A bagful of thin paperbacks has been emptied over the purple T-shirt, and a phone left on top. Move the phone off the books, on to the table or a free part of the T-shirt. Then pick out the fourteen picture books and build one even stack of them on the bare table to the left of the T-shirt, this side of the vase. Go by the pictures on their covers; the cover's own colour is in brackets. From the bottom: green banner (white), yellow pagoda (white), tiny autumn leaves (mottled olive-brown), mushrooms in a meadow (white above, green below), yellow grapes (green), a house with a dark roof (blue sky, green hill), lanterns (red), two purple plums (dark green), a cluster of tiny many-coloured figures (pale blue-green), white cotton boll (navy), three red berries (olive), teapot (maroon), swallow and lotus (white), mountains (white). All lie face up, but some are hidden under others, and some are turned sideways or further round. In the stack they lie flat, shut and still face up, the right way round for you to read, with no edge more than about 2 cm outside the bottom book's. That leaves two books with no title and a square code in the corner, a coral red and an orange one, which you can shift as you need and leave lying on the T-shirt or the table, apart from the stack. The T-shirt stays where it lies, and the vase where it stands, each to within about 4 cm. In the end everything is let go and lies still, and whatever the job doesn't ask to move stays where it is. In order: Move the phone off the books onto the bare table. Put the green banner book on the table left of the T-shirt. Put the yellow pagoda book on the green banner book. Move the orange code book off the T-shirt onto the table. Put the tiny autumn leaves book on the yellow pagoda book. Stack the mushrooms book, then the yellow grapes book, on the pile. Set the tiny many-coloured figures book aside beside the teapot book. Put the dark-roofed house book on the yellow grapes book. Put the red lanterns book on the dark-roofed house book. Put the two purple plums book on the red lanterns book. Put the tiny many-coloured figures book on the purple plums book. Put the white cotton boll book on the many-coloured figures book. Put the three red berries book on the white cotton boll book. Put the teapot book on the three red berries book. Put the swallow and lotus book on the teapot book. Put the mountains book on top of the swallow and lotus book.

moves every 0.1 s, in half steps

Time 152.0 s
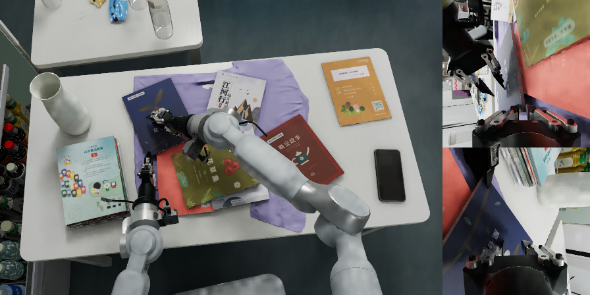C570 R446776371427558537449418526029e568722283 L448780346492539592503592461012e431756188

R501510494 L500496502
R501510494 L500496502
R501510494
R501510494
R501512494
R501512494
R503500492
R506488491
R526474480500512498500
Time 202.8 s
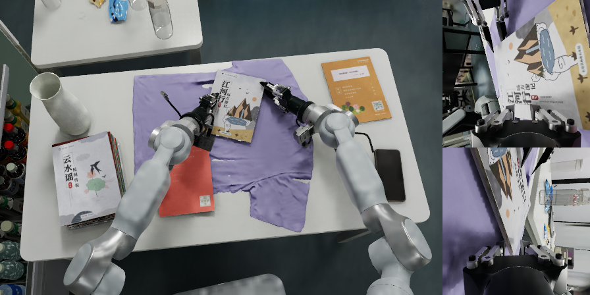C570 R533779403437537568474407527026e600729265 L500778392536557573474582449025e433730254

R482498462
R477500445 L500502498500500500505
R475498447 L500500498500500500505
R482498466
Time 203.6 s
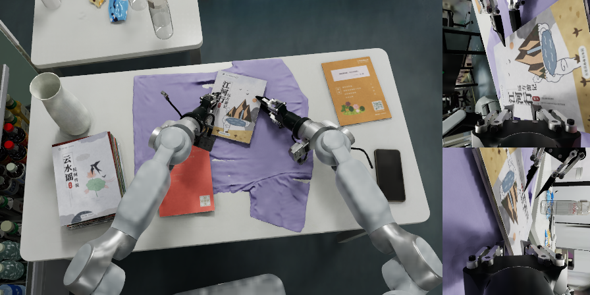C570 R530779390438538568474407527026e607732255 L500778391537557573474582449028e433730254

R485496483 L496504499
R485496481 L496504499
R484498479 L498504500
R485498481 L498504500
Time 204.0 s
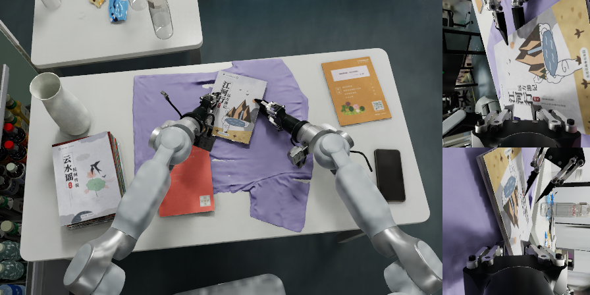C570 R529779387438538568474407527026e608732254 L500778391537557573474582449029e433730254

R485496481 L496504499
R486496479 L496504499
R486498485 L498504500
R489498492500496502473 L498504500
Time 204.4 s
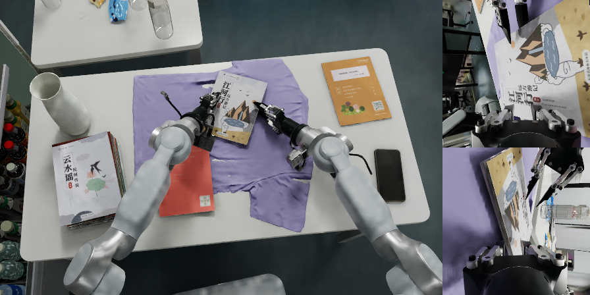C570 R528779385437538568474407527021e609733252 L500778392537557574474582449029e433730254

R491496494502498502473 L496504499
R491494496502498502484 L498504500
R491496496500498502489 L498506498
R491498496500498502489 L498506498
R491498496500498502489 L498506498
R491498496 L498506498
R491498496 L498506498
R491498496 L498506498
R491498496 L498506498
R491498496 L498506498
R491498496 L498506498
R491498496 L498506498
R491498496 L498506498
R491498496 L497492495
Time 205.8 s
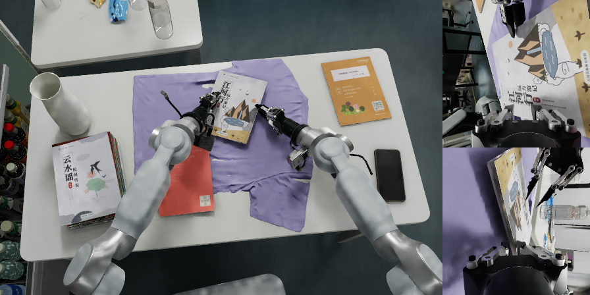C570 R528779385437537568474407527011e609733252 L500777391537557573474582449029e432730253

R491498496 L495480493
R492498497 L466460475502486498500
R496502497 L438442462506472499500
R500498498504500503490 L418436448513462498500e434522439
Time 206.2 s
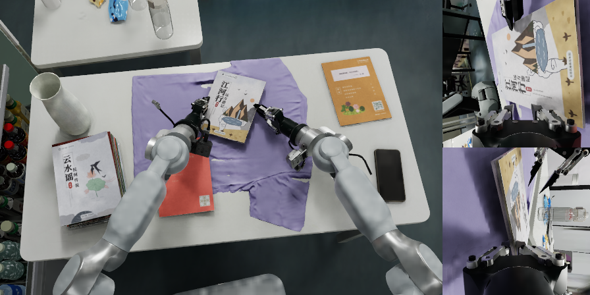C570 R526778385436536568475407527010e609733252 L492774386528559576479581446030e427732248

R502492500507500505490 L411434441514456499500e443524435
R504482499512500510491 L407446432514458501500
R506470499517502517493 L409444433514460501500
R511466498521502520495 L400444435514460501500
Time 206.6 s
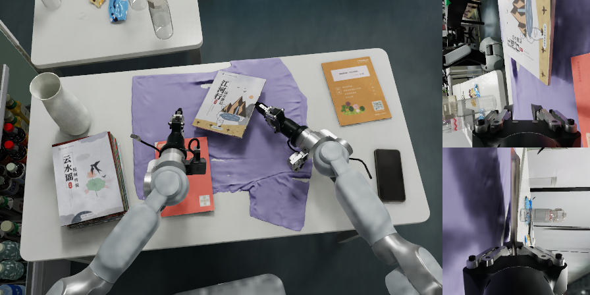C570 R525771384432520571486402515004e609734250 L469765371497551586497586449030e418738233

R510464500523502520500 L402442437514460501500e525560417
R478442488514496513500 L400446435514464503500e565584400
R445430470503492505500 L399456429513466496500
R413428456502486502497 L389454431513468498500
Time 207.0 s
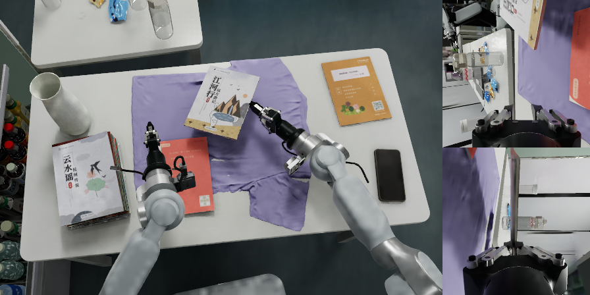C570 R517761380428511569492401508004e608736248 L449757357475544586506589456030e424750215

R401450450502484500497 L390448435514470501500e541536422
R396468447502484500497e476518500 L390450433514474503500e528526422
R392464446504482503497e469520503 L389454431512478502500
R396464447502482502497 L385460430511482504500
